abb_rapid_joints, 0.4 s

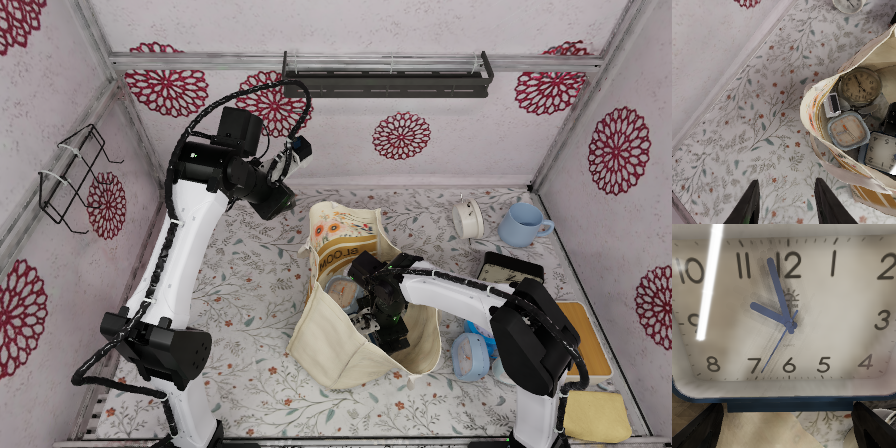R joints 44 111 79 -57 -6 -65, 247 -40 47, -3 9 -100, 94 34 0, 93. L joints -15 106 129 -78 13 34, 402 157 334, 49 -36 -80, -76 -63 -18, 41. Camera -128 62 891, 64 -1 -77, -1 -100 0
T_ROB_R: MoveAbsJ [44.0,111.0,79.1,-57.0,-6.0,-65.0], vmax, fine, tool0;
T_ROB_R: g_MoveTo 92.7;
T_ROB_L: MoveAbsJ [-14.9,106.1,128.9,-77.8,12.6,33.9], vmax, fine, tool0;
T_ROB_L: g_MoveTo 41.0;

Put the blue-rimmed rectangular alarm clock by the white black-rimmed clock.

T_ROB_R: MoveAbsJ [44.5,114.8,80.7,-57.3,-5.6,-64.6], vmax, fine, tool0;
T_ROB_R: g_MoveTo 90.9;
T_ROB_L: g_MoveTo 41.3;
